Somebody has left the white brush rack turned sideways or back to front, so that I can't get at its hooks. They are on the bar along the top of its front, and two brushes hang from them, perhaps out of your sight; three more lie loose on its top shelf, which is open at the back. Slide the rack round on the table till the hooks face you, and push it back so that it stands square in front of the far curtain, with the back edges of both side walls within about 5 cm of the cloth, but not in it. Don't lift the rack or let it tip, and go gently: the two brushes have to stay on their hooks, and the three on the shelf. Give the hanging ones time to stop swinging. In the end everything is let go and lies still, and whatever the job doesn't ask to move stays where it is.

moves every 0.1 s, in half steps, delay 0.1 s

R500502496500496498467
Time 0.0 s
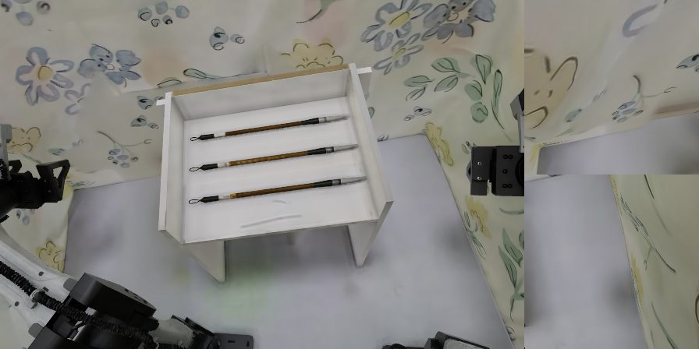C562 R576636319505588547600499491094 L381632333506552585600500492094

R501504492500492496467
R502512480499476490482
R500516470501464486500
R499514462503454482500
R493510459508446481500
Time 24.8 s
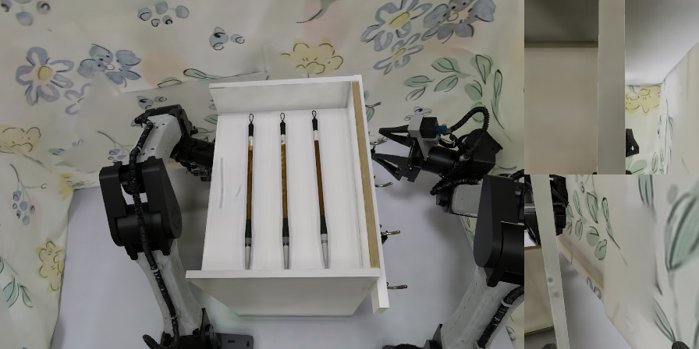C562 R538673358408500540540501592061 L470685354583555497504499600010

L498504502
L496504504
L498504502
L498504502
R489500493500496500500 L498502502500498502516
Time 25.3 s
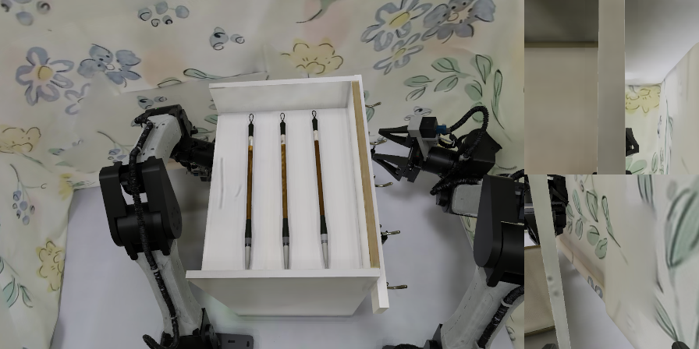C562 R538673358408500540540502592061 L470685354583555497504499600010

R477502488498490500500 L500500500500500500516
R455504484496484502500 L498500502500500500540
R439504485496482502500 L498496504500498498527
R423504486496478502500 L490496505500496498514
R417506487496476502500 L483496507500492498500
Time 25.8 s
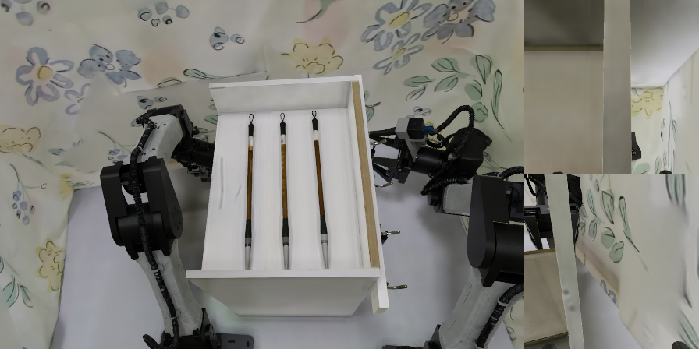C562 R528674356405500532532502595061 L471686353583556496505499600051

R444506493496484502500 L483496507500492498500
R454508498494488502485 L471496508500490498500
R458506501494490500485 L459494511500486498500
R460504503496490500489 L443492511502480498500
R460506501494490500500 L433492511500478500500
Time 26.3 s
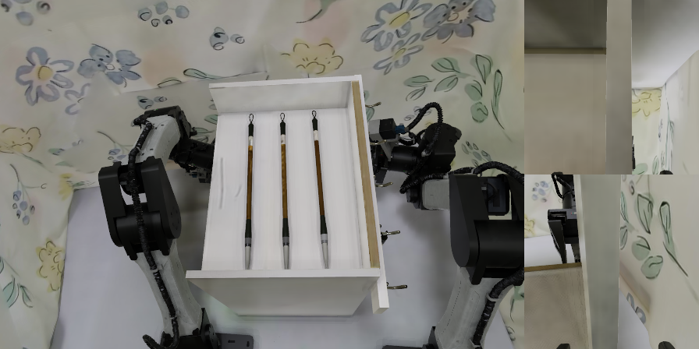C562 R516673355402500520520503598046 L467687353583556498502500600051

R478510502496494500493 L433492511502478500500
R490510505496498500495 L435486513506478500500
R498510504496500500480 L442484503510484503500
R500508504498500500482 L446482496518488505500
R500506504498500500478 L435478483531490511500
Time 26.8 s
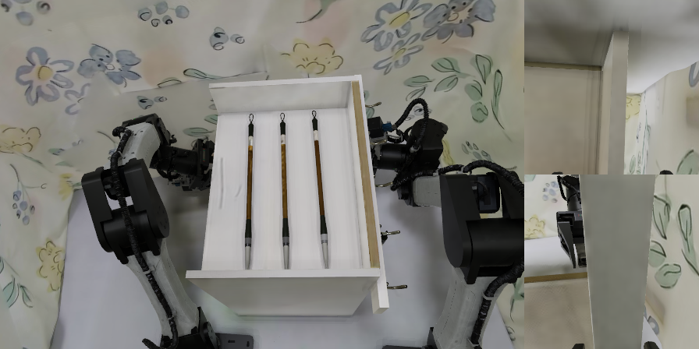C562 R513674354401501517517504598022 L457689352582557505492504600051

R500506504498500500487 L424474476541492513500
R500506506498502500493 L433474490539494513500
R501506510496506502487 L428478492541494515500
R501506510496506502488 L427484484543496518500
R501506510494508502489 L437484481539496515500
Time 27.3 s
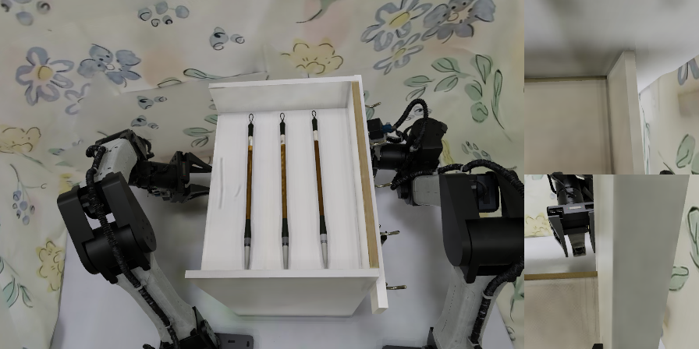C562 R512674353401500513513502599012 L446688344579560515489490599051

R507502517496512500489 L426478478541494517500
R510498521496514500489 L422478476543496520500
R512494523498516500490 L426482472539496519500
R516492525498518500490 L425482466537496519500
R522488528500522500490 L425482458535496519500
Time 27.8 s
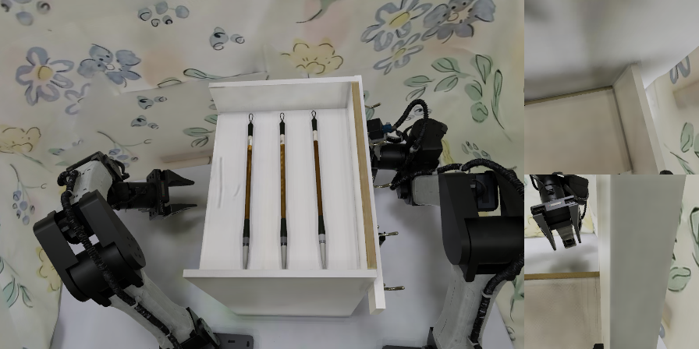C562 R512674353401500513513502599012 L433687336573562527487474596051

R524484530500524500490 L428480454533496519500
R532480531502528500490 L428478446531496519500
R541476533502534500490 L435478440529496518500
R543474534502536500490 L452478450523498514500
R556470533504544500490 L454478448521496514500
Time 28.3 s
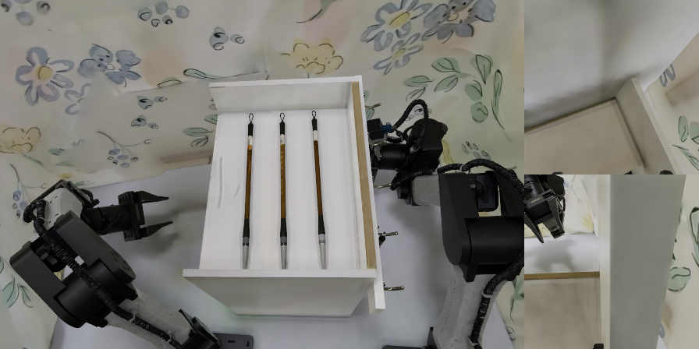C562 R513674353401500514514502599011 L420687326566564540486459590051

R567464534506552500490 L454478446521496516500
R572464528506556500490 L453480442519494516500
R572464524506558500490 L451480440519492516500
R571464518506558500490 L460480447517494515500
R569464514506558500490 L466482451515496513500
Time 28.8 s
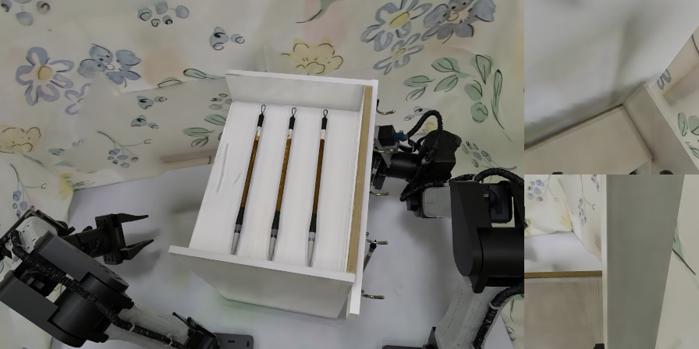C562 R519674352404501528528502596011 L412686317560564548485450586051

R565466509506556502490 L471480458513496513500
R566466505508556503490 L473480460511496513500
R562468503508554503490 L477482464511494511500
R562472499508554503490 L479482466509494511500
R557474495508554503490 L481484468509494509500
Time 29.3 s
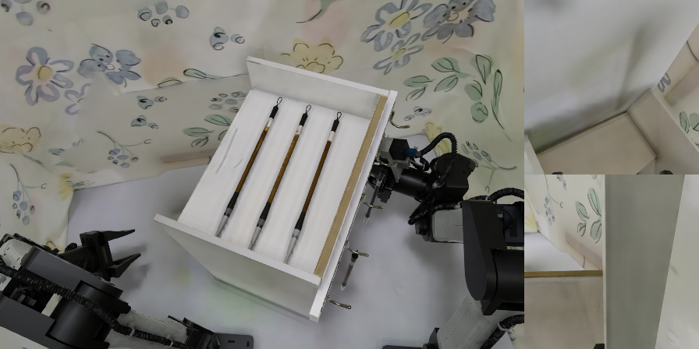C562 R525674348413501549549502587011 L405685308555565553486444582051

R553478490508554503490 L482482470507494509500
R551480484508556501490 L484482475507494509500
R548484482508556501490 L486482477507494509500
R542484479508556501490 L486482479507494509500
R536484479508556501491 L488484479505494506500
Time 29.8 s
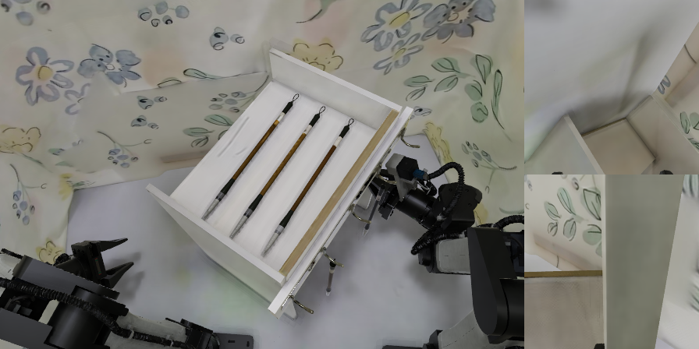C562 R529674341426501567567502574011 L403685304552565556487442580051

R532486479506556500490 L488484481505494506500
R528486476506556500490 L490484481505494506500
R522490478504552500490 L488484481505494506500
R518494479502550500490 L488484481505494506500
R510494481502546498490 L487484483505494506500
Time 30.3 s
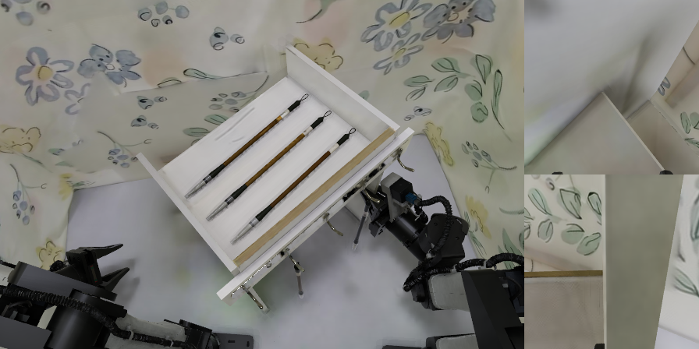C562 R527674335443501582582502557010 L401685301550565557487440579051

R502494480502542498491 L487484483505494506500
R494492479504538498490 L487484483505492506500
R486490481504534498490 L487482483503492506500
R472488480506530500490 L489484485503492506500
R462486479506524500490 L491484487504494504500
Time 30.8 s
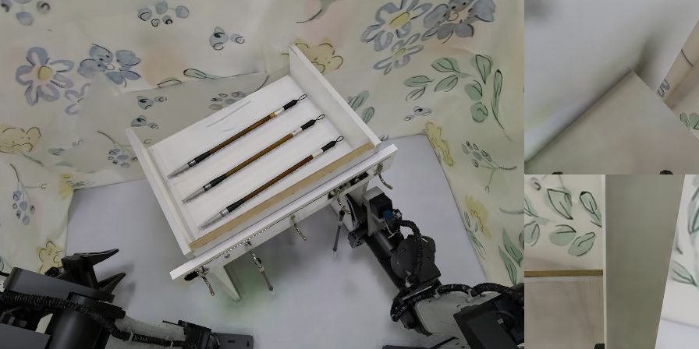C562 R520674330459502591591502541011 L399685298548565559487439578051

R452486478506520500490 L493482491504494504500
R443484479506516500491 L493482493504494504500
R436484479506514500490 L494484496504494504500
R432486476506512500491 L492484495504494504500
R430488474504510498491 L492484495502494504500
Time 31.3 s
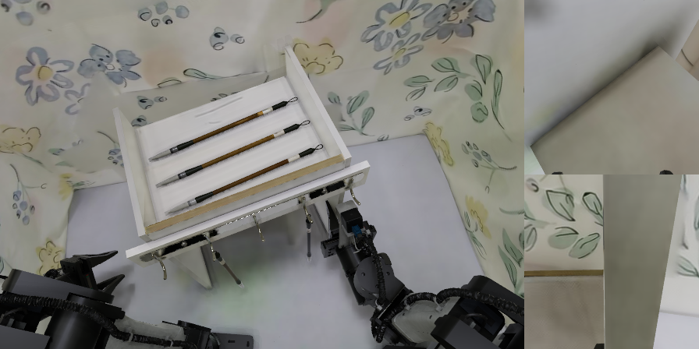C562 R510674326473501596596502527010 L399685298548565559487438578051

R426492474502508498491 L492484495502494504500
R424492476502506496491 L494484498502496504500
R420494477502506494491 L496488500
R419494479502504494491 L496492502
R419494479502502494491 L496496502
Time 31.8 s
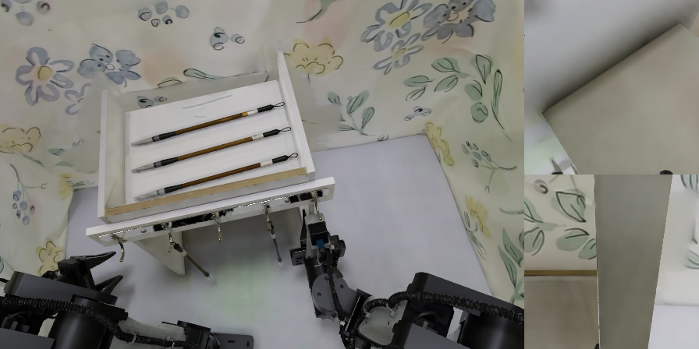C562 R498674321487501599599502513010 L399683297546565560487438577051

R425492482500500494491 L494496502
R429492484500496494491 L494498502
R437492487500492494491 L496498502
R443490489500490494491
R452490492500486494491
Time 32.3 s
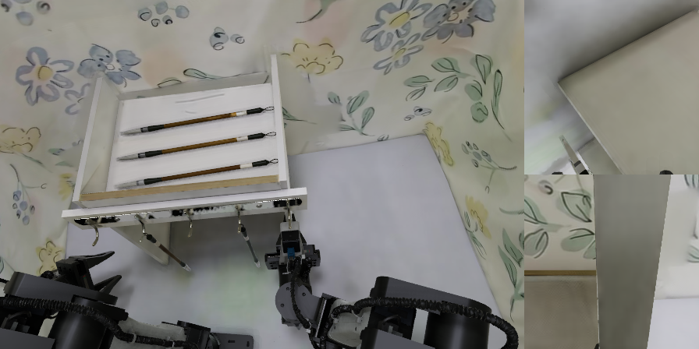C562 R491674319497501600600502503010 L398683297545566560487438577051

R456490494500484494491
R460490495502482494491
R462490497502480494491
R476492500502482494491
R486494501502482496491
